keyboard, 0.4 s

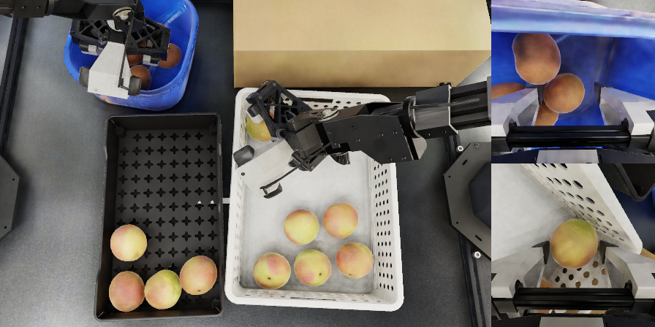R 49 655 261, -34 85 39, -61 -52 60, 59. L -204 658 398, -20 96 18, -97 -22 7, 61. Camera 691, 2 96 28, 100 -2 0

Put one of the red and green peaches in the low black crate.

R> a2 f3 w1 x18 L> x1
